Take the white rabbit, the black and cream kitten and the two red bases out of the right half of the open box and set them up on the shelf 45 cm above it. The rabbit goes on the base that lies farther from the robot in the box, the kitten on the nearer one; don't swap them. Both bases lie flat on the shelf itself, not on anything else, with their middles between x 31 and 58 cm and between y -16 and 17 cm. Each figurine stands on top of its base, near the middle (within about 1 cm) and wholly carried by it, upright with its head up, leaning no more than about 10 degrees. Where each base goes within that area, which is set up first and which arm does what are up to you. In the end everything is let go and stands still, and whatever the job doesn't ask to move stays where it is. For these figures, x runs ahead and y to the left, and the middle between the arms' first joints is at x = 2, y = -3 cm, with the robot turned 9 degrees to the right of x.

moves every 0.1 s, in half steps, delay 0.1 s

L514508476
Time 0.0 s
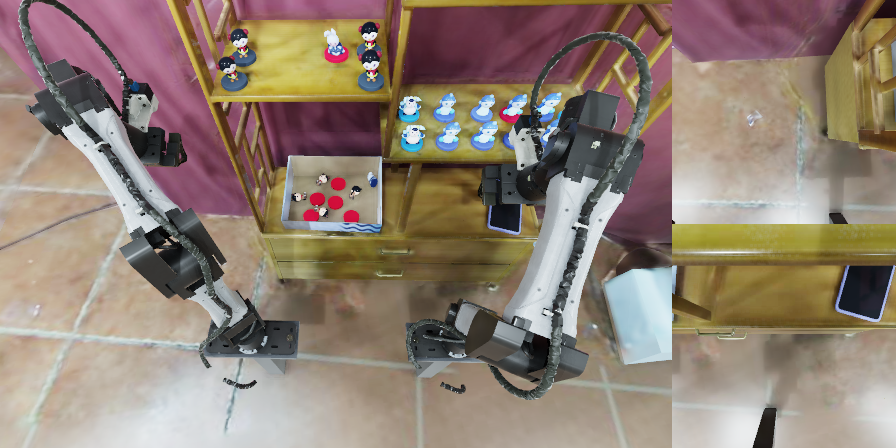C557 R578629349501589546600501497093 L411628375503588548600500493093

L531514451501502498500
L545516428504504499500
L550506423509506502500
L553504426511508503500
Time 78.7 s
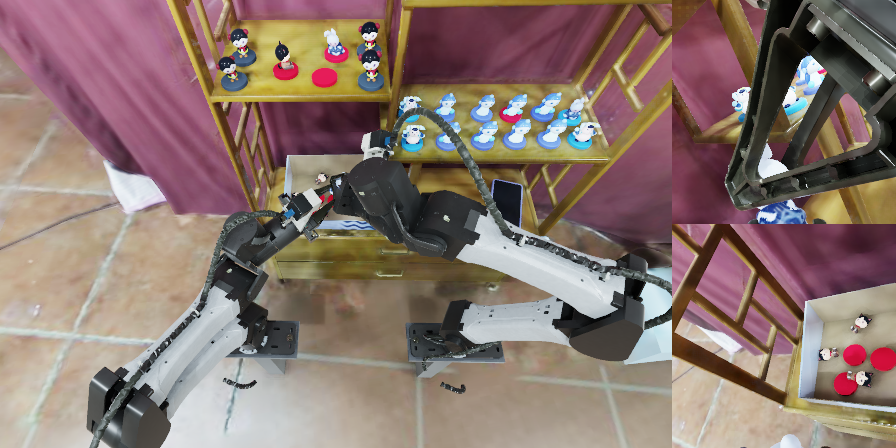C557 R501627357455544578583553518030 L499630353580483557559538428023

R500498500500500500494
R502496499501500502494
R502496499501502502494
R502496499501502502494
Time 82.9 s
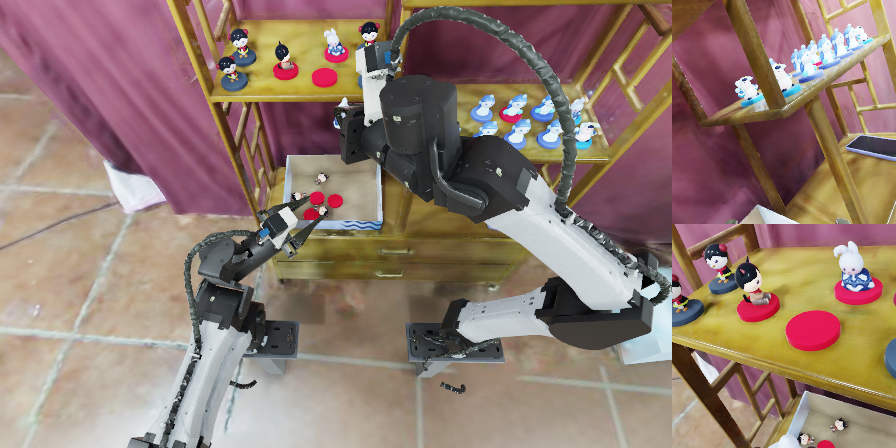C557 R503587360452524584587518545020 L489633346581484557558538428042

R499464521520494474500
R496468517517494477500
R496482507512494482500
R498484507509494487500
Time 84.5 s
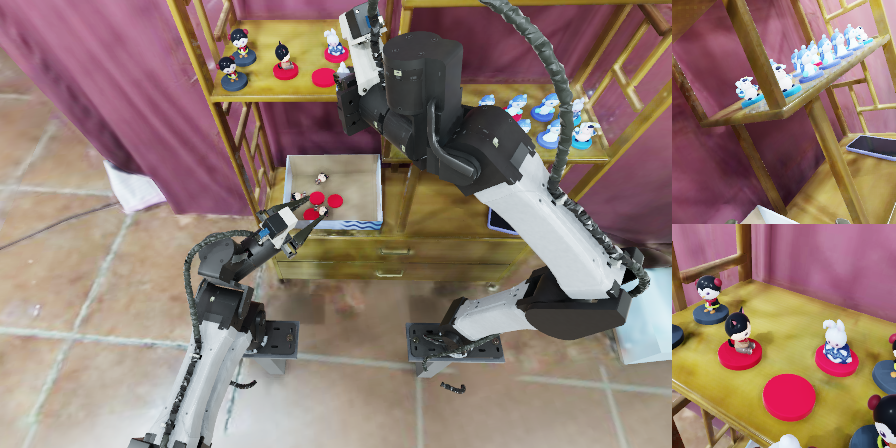C557 R503578368454519587587493548020 L489633346581484557558538428042

R500496500
hold
hold
hold
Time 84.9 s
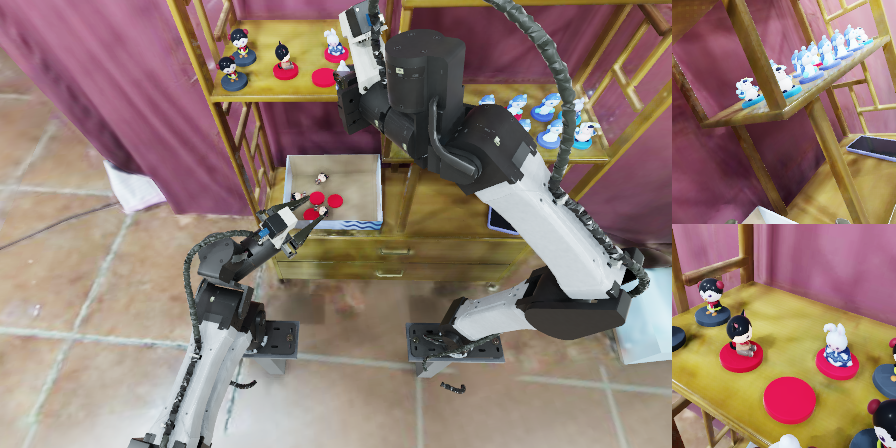C557 R503577368453519586587493549020 L489632346581484557558538428042

hold
R490502523500502500500
R479504547500506500500
R470506566500506500500
R464508569502506499500
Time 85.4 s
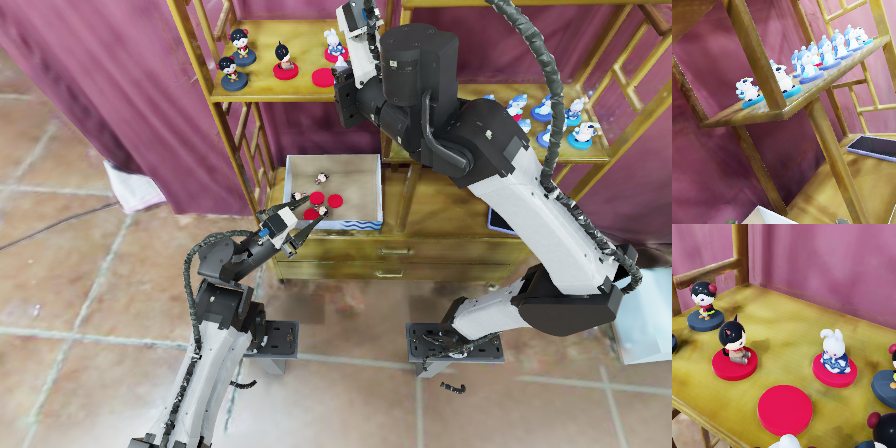C557 R502577371454519587588493548020 L489632346581484557558538428042

R475502546
R482494536505502505500
R487486528506502507500
R489484530506502507500
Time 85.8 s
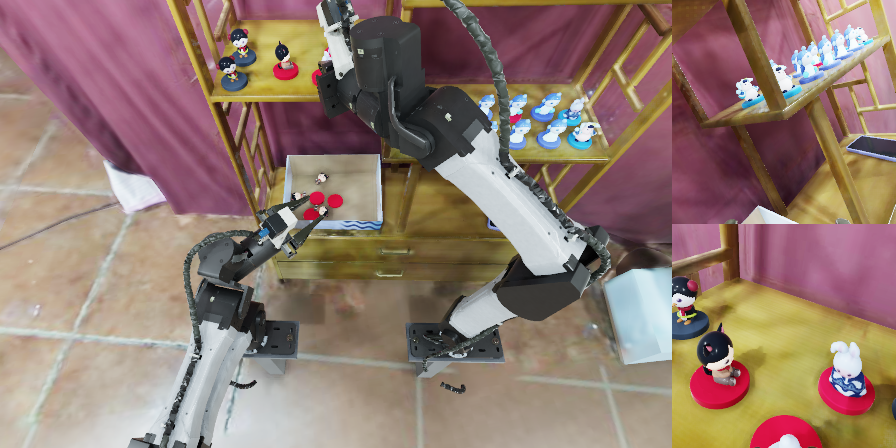C557 R497581381458522588589491545020 L489632346581484557558538428042

R489490521503502505500
R490502517
R491504513
R493506514
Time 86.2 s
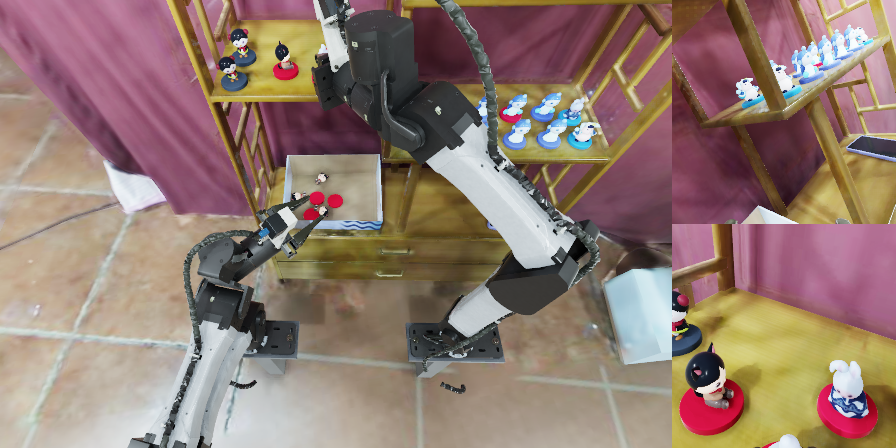C557 R496580384458520589589492544020 L489632346581484557558538428042

R491512515
R493522512
R492526508
R493528506
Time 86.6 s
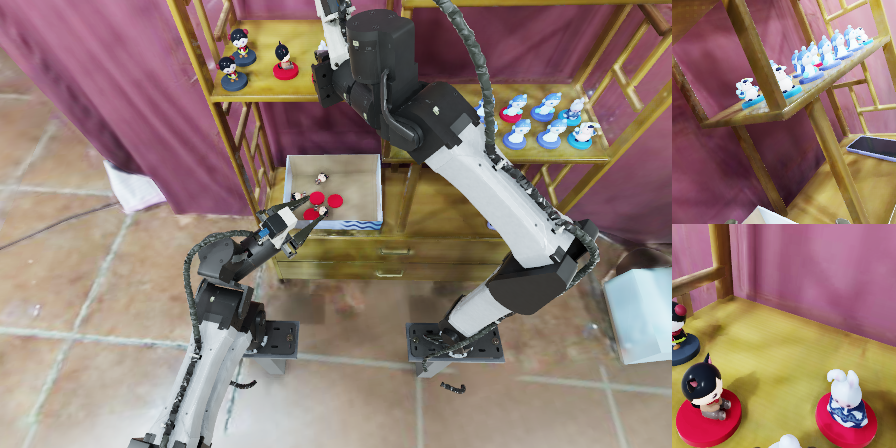C557 R495581385458518589590493544020 L489632346581483557558538428042

R497520503
R500512500
hold
R505500497
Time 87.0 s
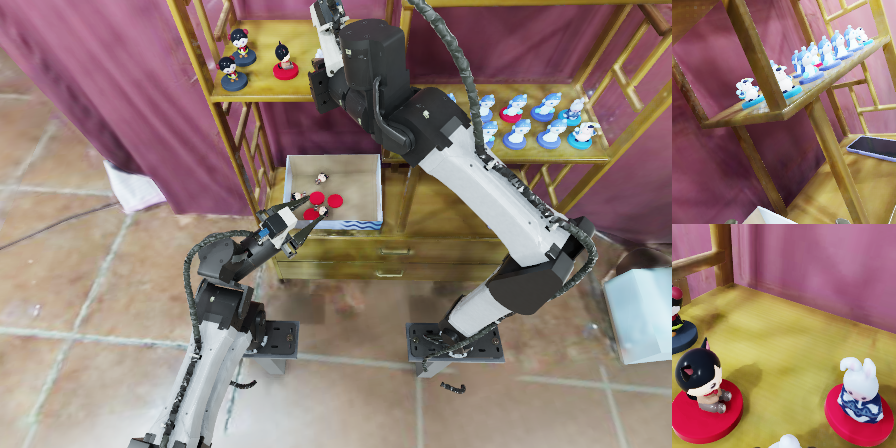C557 R494584387458520589590492544020 L489632346581483557558538428042

R507500496
R507500494
R505498495
R503500497
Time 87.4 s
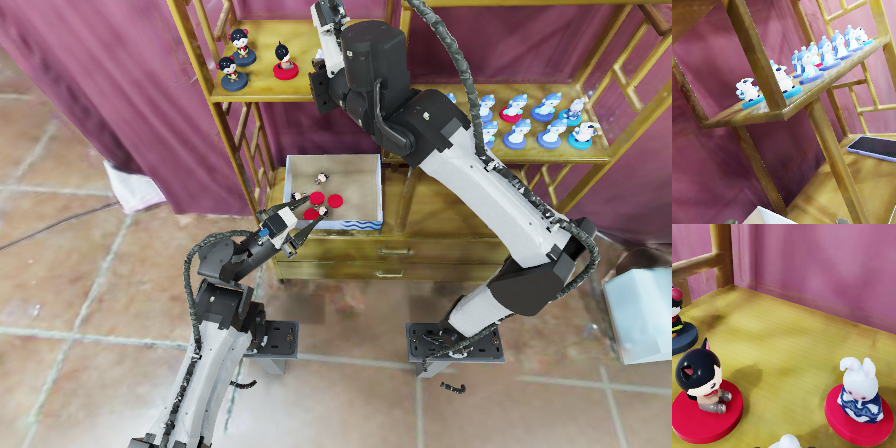C557 R494584386458519589590493544020 L489632346581483557558538428042

hold
hold
hold
hold
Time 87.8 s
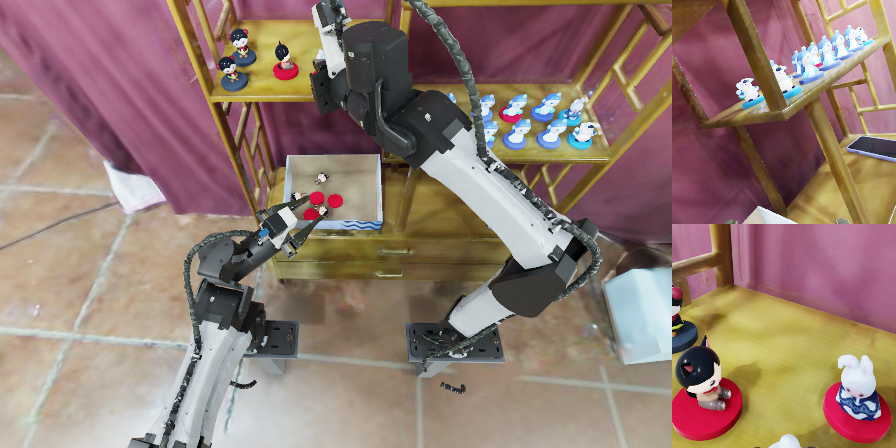C557 R494584386458519589590493544020 L489632346581483557558538428042

R502498499500500500522
R502498499500500500522
R502498499500500500513
hold
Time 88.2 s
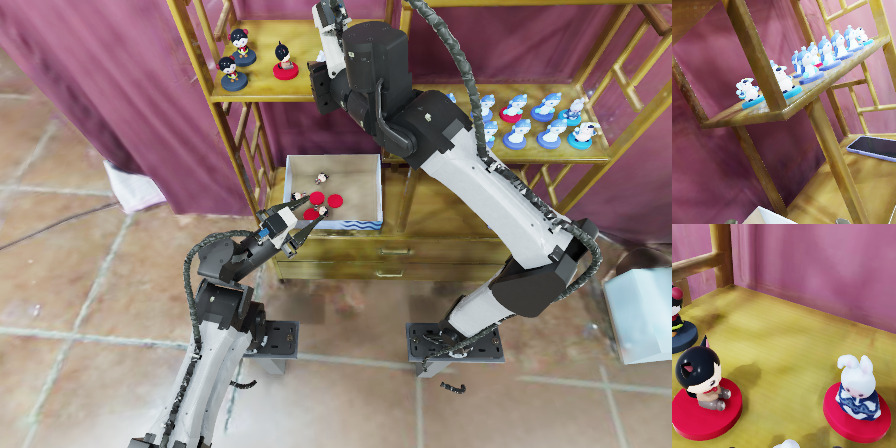C557 R494584386458519589590493544041 L489632346581483557558538428042

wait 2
R504498493
R506498484
R510496475
R512500468
R513504464
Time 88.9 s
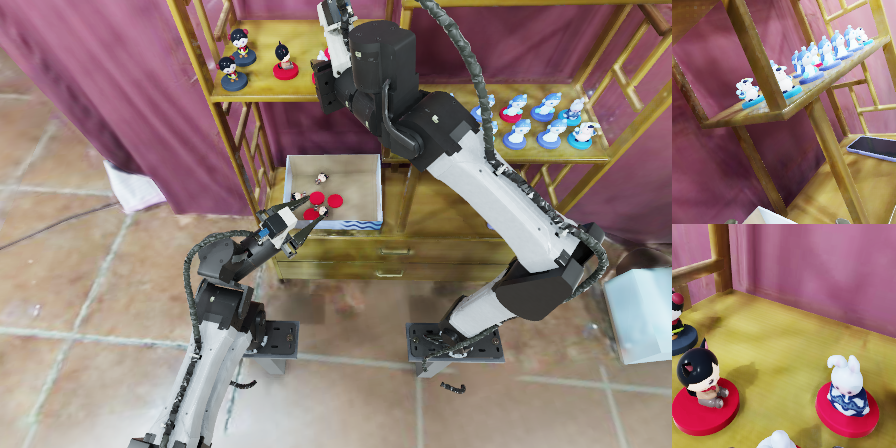C557 R496582384458517589590493544041 L489632346581483557558538428042

R512508460
R517506452495500495500
R520504449495502495500
R521504453495502495500
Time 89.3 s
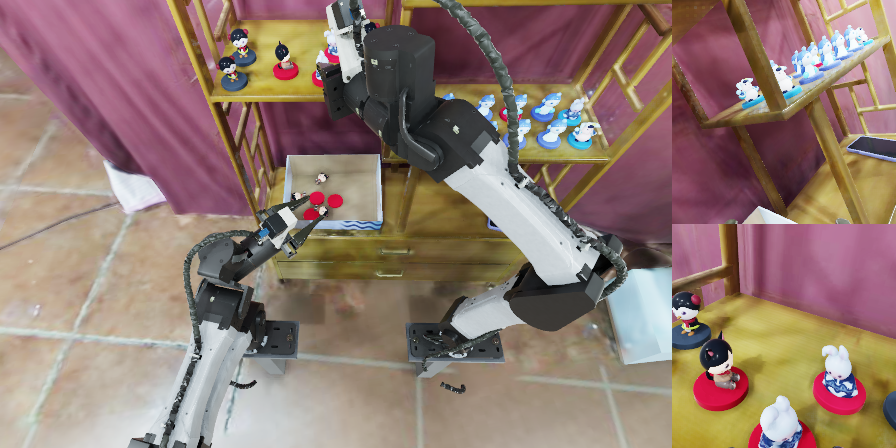C557 R499580378456515589589494545041 L489632346581483557558538428042

R519508460494504493500
R513514470492504494500
R508516475492504494500
R508514482494504493500
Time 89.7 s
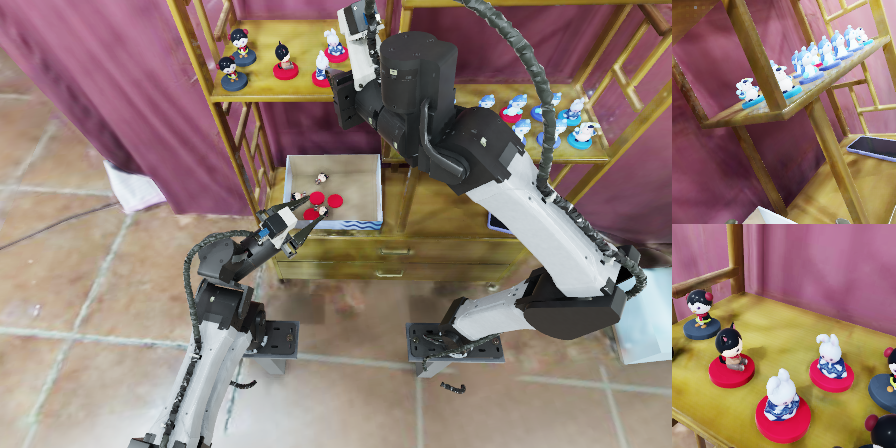C557 R502577371456515588589493545041 L489632346581483557558538428042

R510506481495504495500
R510502481
R510500481
R510496481
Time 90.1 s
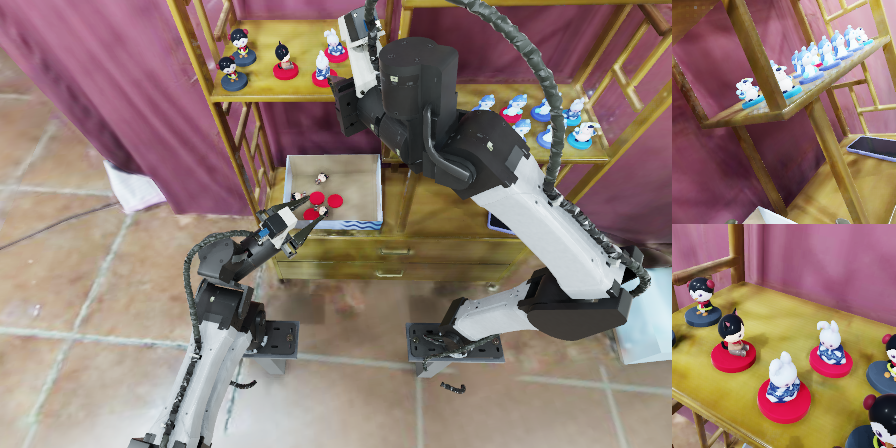C557 R503578368457518588589492545041 L489632346581483557558538428042

R511496485
R507496488
R504498493
R501500496
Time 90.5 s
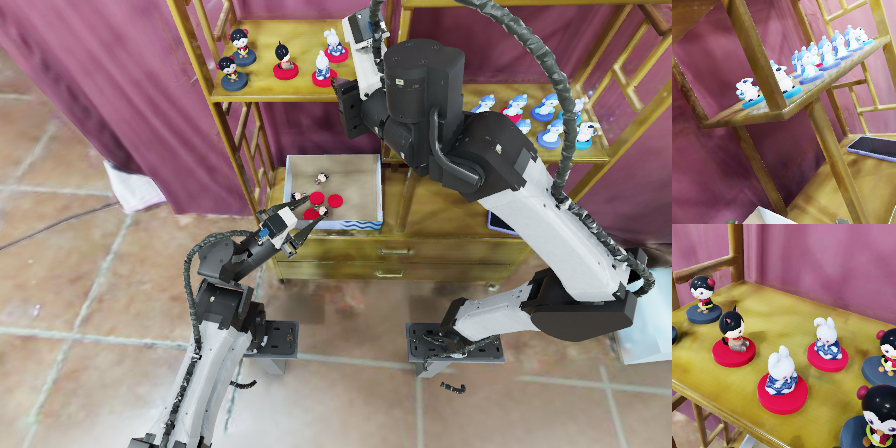C557 R504578366457518589589492545041 L489632346581483557558538428042

R499500496
R499500496
hold
R498504501
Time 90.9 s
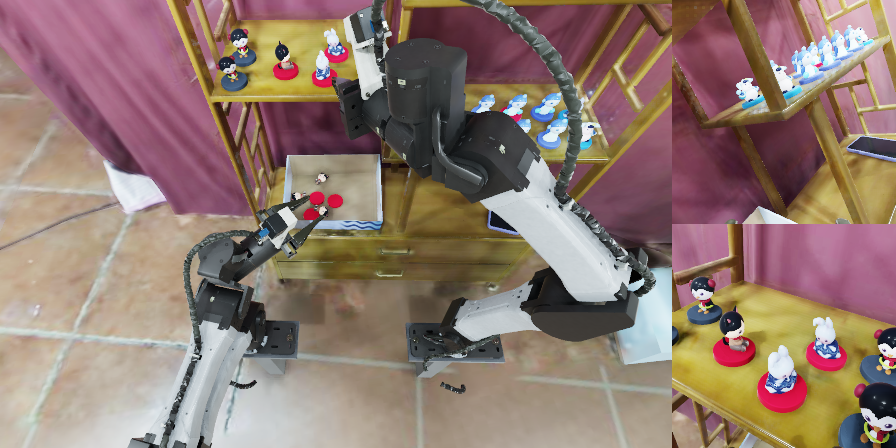C557 R505577366457518589589492544041 L489632346581483557558538428042

R497506503
R495506503
R494504502
R496504501
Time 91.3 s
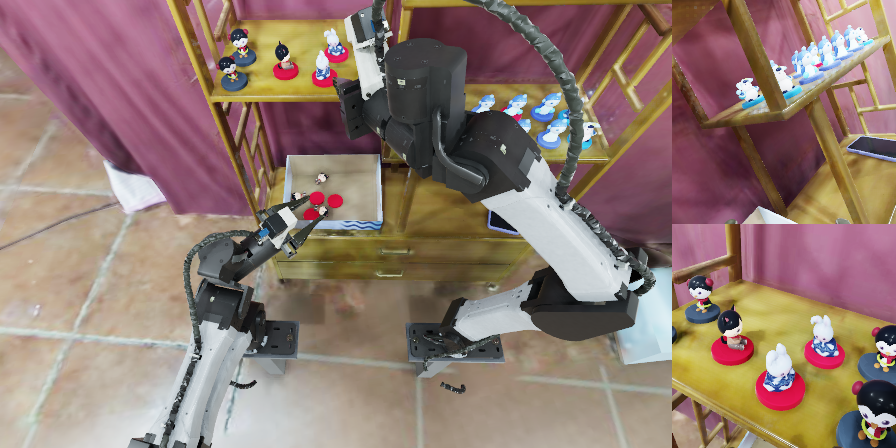C557 R505577366458519589590492544041 L489632346581483557558538428042

hold
hold
hold
hold
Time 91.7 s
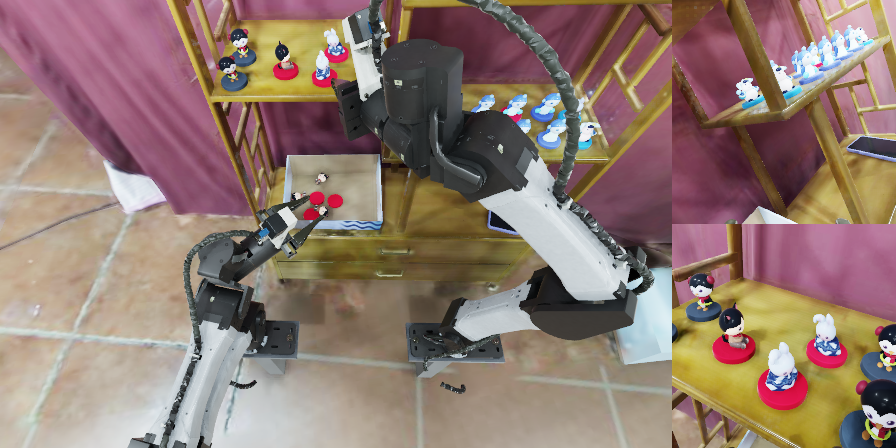C557 R504578366458519589590492544041 L489632346581483557558538428042

hold
hold
hold
hold
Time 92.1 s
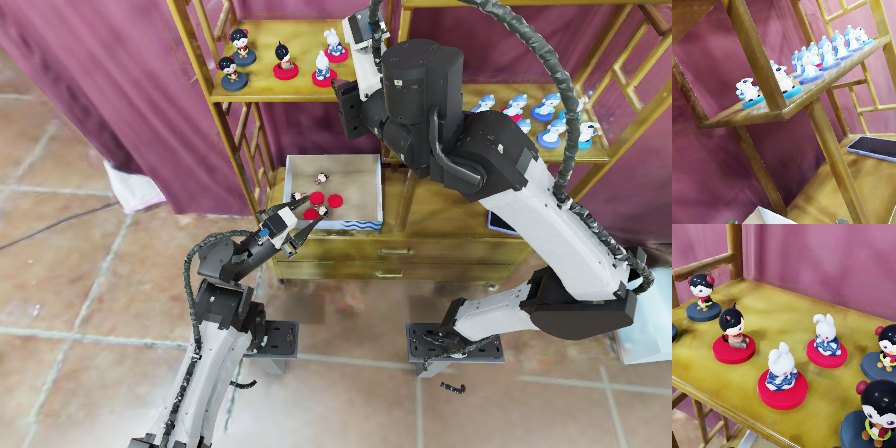C557 R504578366458519589590492544041 L489632346581483557558538428042

hold
hold
hold
hold
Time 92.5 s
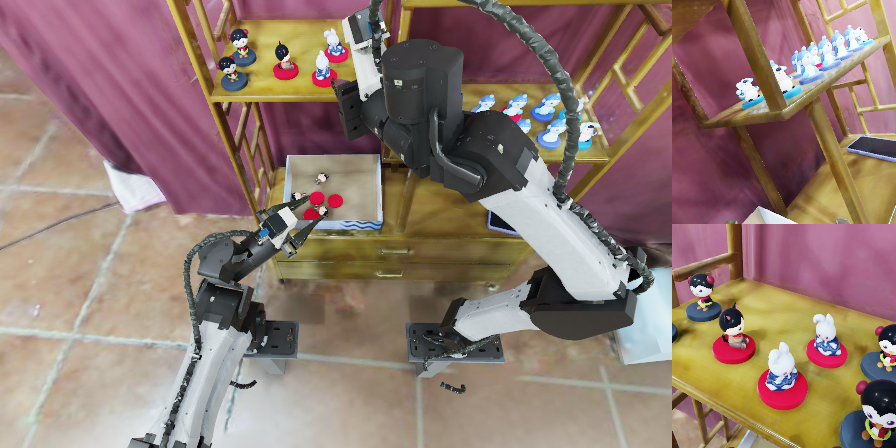C557 R504578366458519589590492544041 L489632346581483557558538428042

hold
